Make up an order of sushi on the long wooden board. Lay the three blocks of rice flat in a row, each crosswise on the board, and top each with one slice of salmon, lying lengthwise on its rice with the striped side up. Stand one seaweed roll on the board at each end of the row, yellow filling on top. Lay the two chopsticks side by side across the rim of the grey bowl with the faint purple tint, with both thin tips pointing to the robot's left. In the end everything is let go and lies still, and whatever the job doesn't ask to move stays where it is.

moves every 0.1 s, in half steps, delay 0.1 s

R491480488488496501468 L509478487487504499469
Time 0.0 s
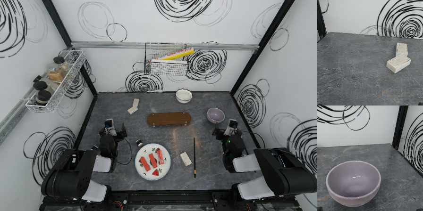C551 R601671356523515596597497477092 L438673356485521597599495516091

R484458475474492504468 L516456473474508496469
R477438466464488505484 L522436466466510494483
R472456464452486506500 L528448464455510493500
R469508456429484505500 L533494457435512494500
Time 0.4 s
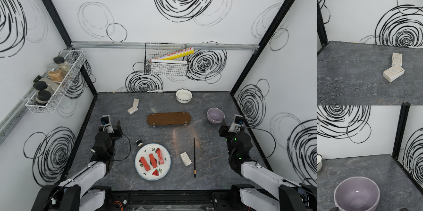C551 R600654354520512597598499480060 L439658353487520597599494514061

R467538449419484506500 L532518447425512496500
R467532442419486506500 L529510441427512497500
R468508436428486508500 L528494437433510496500
R469492434434488506500 L527480434437508497500
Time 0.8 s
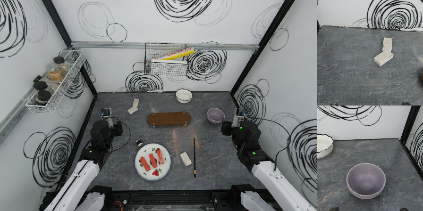C551 R595648350513539591599496488060 L444651349493544589599496510060

R471486431436490508500 L526472432440508498500
R471484431436490508500 L524470432440506500500
R471484431436492508500 L522470433440506500500
R471480427438492507500 L521470429443504502500
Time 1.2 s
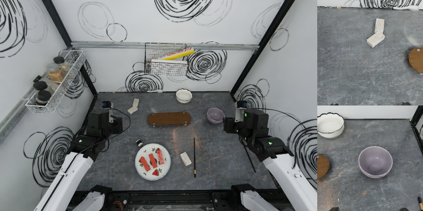C551 R591639345506560580600498495060 L449641343498564577600497505060

R471474425440492507500 L521464427443504502500
R474470422439494505500 L519460425445502503500
R474468422439494505500 L516458424446500505500
R486490434451496504500 L506480435458498504500
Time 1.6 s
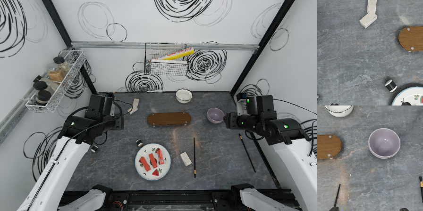C551 R586629339500577564600500500060 L454631337501579561600498501060

R494510444466500502500 L495502448468496506500
R501524452475502500500 L488516460479496505500
R500514467485502499500 L492510475486496503500
R499506478490500500500 L495502487494496501500
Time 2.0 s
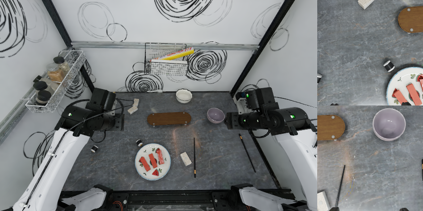C551 R584629334499585552600501501060 L455629331500587549600500501060

R500504484494500500500 L496498491
R499500488 L497496495
R499496494 L498494499
R500496498 L498496500
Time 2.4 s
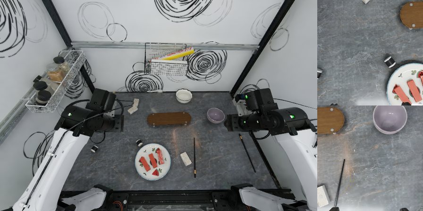C551 R584630332499587549600501501060 L454630329499588547600500502060

R500494502
R500496502
hold
hold
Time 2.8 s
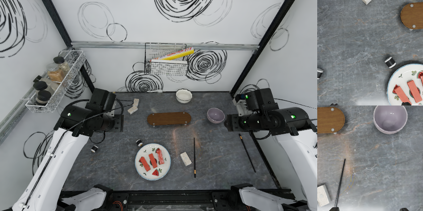C551 R584629331499587549600501501060 L454629329499588547600500503060

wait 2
R486520493498496500500 L498528499496508501490
R472540486496492501500 L493558496492514502490
R460560481494490501500 L489582490490520502494
R458566482494490501500 L485586491494522500500
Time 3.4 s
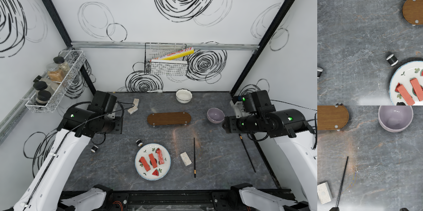C551 R581632330496588547600502504060 L453635328498590544600502501051

R457564486496490501500 L485576498501526496500
R460562489498492500500 L484572502504528493500
R460562489498492500500 L480570503506530492500
R461562491500494500500 L478570503509532494500
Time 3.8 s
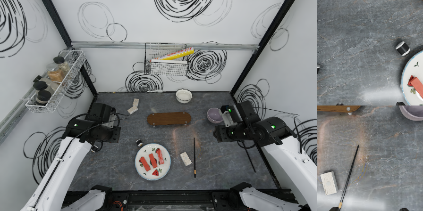C551 R573643325492590542599503513060 L448649325501592539600502494050

R461562491500494500500 L474568504513532493500
R460562489500494498500 L470564505515532494500
R460562489500494498500 L467558506519532493500
R460562489500492498500 L463556507521534495500
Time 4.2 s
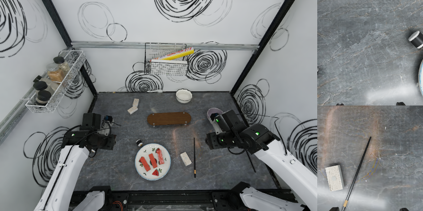C551 R566653322489592538598504520060 L441662323506592538599500486050

R461564491500494498500 L458552506526536496500
R461564491500494498500 L456550507528536497500
R460566489500492498500 L454544507531536501500
R460570489499492496500 L453540510533536502500
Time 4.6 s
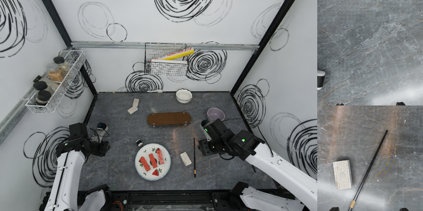C551 R558662318486593535596504527060 L431673321510590543598499479050

R460570489499492496500 L449538511536536503500
R458570490499494496500 L445536510536534505500
R475550498 L470520512532530504500
R477546498501498498500 L474514513533528508500
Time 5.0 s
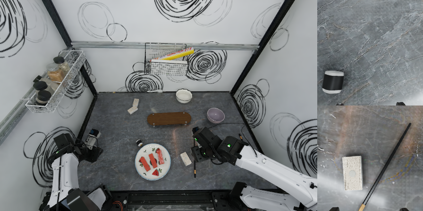C551 R551672315485594532594504534060 L420680320513585551596503472050

R479542499501498498500 L474510513533526508500
R480548493501496496500 L469518508530520505500
R491540496500498494500 L483512506523518502500
R493534498500498494500 L492506508524518504500
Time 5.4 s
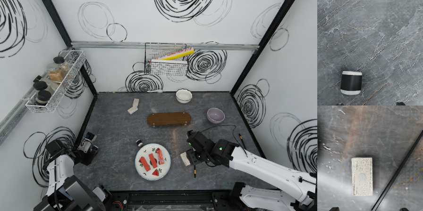C551 R546677313484594531593504537060 L413684320513580558593510466050

R496530499 L494502508521516503500
R495534497500498494500 L491506504519512501500
R499534496500500494500 L495508503518510500500
R501530496500500494500 L499506502518510500500
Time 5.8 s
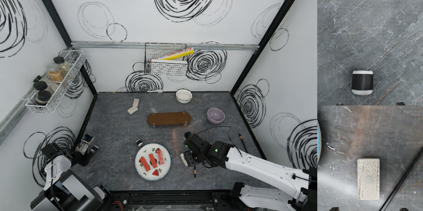C551 R544680313483594530592504538060 L409685321512577562591516463050

R503530495500500494500 L500506502516510500500
R503530497500500494500 L499506502516510498500
R503530497500500492500 L499506502516508498500
R506526499500500492500 L504504501514508497500
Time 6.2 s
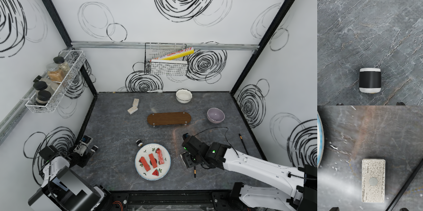C551 R542682312483594530592504539060 L406686321511575565590519462050

R510522498500500494500 L511500501512508497500
R512518499500502494500 L515498502511506495500
R514518499500502494500 L516498500511506493500
R514516499500502494500 L516500500508504492500
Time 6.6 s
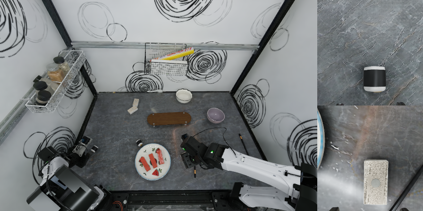C551 R541683312483594530592504540060 L405687321511574566590522461050

R514516499500502494500 L516500500508504492500
R512512499500500494500 L515500501507504494500
R506508500 L510498500505504495500
R504504501 L504498501
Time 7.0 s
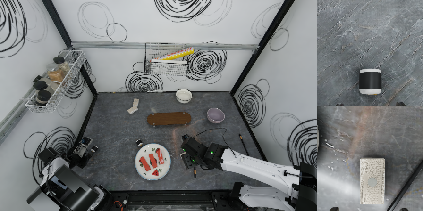C551 R542684312485594530592502539060 L407687321513572568590520461050

R502504500
hold
hold
hold
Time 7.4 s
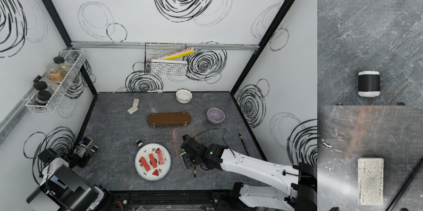C551 R543685312486594530592501539060 L407687321515571569589520460050

hold
R499522504 L500516510
R498542509 L499532521
R498540509 L499530521
R493534514 L499530523
R488526517501500506500 L493526522501496506500
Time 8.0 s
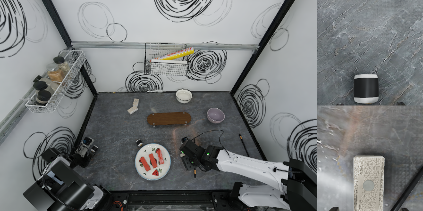C551 R544691311488595529592500540060 L408691322517571568589518459050

R488528517 L493530522501496504500
R493522512 L492524516499496504500
R493518512 L491520515499496504500
R492514510 L491516515500496506500
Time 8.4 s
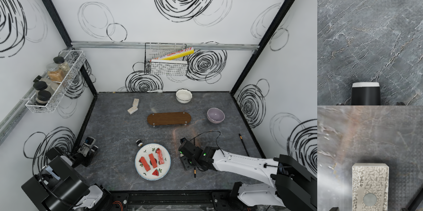C551 R543696313488595529592500540060 L408694325517570569589518459050

R494516510 L495518512497496505500
R494516508 L496520509497496505500
R494516510 L494520510497496505500
R496516509 L494520510497496503500
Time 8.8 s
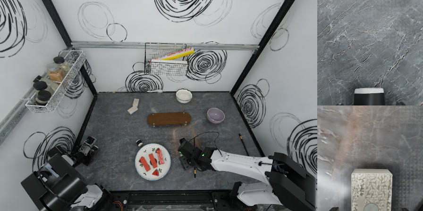C551 R542698314487595530592500540060 L408696327517570569589519459050

R498512507 L494518510497496503500
R497506505 L495512505497496505500
R497502503 L495508503497496505500
R497500503 L497506503497496505500
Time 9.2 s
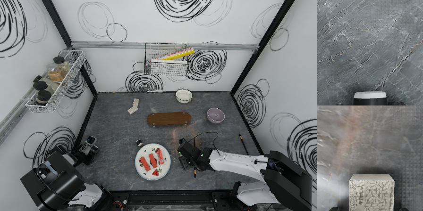C551 R542700314487594530592500540060 L408698328517570569589519459050

L496506501497496503500
L498506500497496503500
L498506500
L498504500
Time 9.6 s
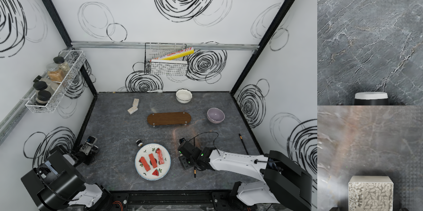C551 R542700315486594530592501540060 L407698328516571569589520460050

hold
hold
hold
hold
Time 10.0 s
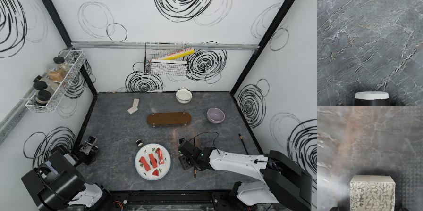C551 R542700315486595529592502540060 L407699328514571568590520461050

hold
R500498502502500500467
R499498502502500500467
R499500502502500500483
R499500502502500500493
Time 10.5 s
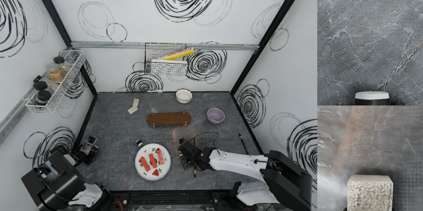C551 R542700315486595529592502540036 L407699328514571568590520461050

R499498502502500500493
R500498502502500500493
R500482500
R501464498
R502438500
R503416503
R501420529502506501490
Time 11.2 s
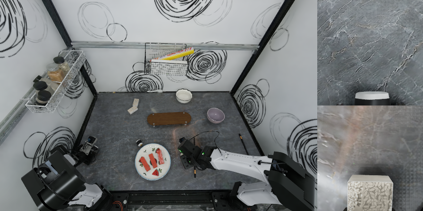C551 R541696315486595529592502540036 L407699328514571568590520461050

R506436548500510498490
R508458566497512495490
R505472571497512495490
R499482570495510495490
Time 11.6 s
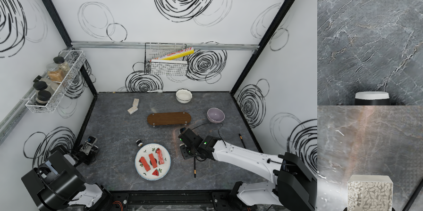C551 R540685324486593533594502534036 L407699328514571568590520461050

R495482571495508497490
R494480576498508499490
R492480576498508500490
R492482576496508501490
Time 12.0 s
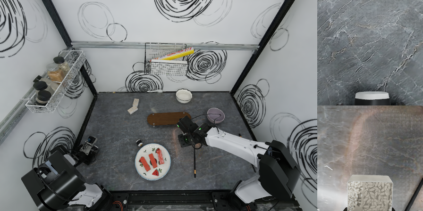C551 R539683338490594533596500527036 L407699328514571568590520461050

R490484577496508501490
R490488577496508501490
R492490574496510501490
R492490574496510501490
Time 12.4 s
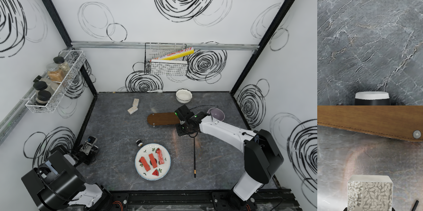C551 R538681353492594534598501522036 L407699328514571568590520461050

R494492576496510501490
R494494576496510501490
R494496576494510501490
R494504574494512500490
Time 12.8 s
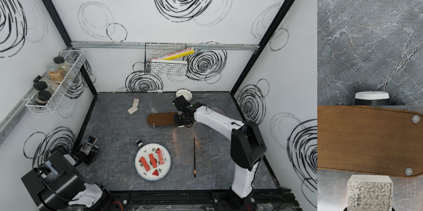C551 R536680367493593535599501516036 L407699328514571568590520461050

R495510571494512500490
R500510541494508500490
R503522528494508500490
R503526522494508500490
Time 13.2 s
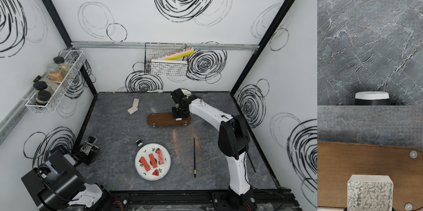C551 R534682379495594535599501512036 L407699328514571568590520461050

R499526527496508501490
R501532520496506501490
R504530509
R502524508
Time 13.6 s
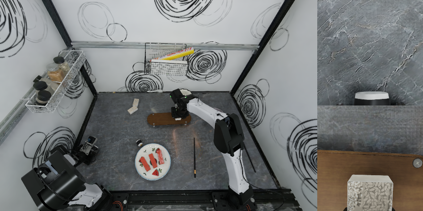C551 R534687382497594533600500510036 L407699328514571568590520461050

R500516508
R499522504
R502528501
R502532501
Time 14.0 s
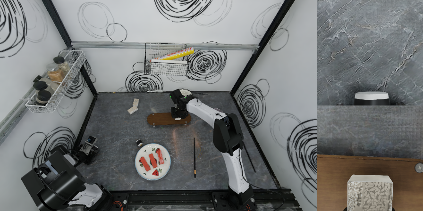C551 R534688383496594534600501510036 L407699328514571568590520460050

R504532501
R504532501
R504524499
R504520499
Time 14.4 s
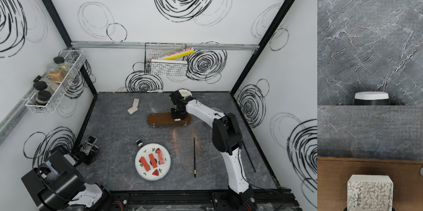C551 R534691384496594534600501510036 L407699328514571568590520460050

R504516499
R503514497
R505514497
R505516497
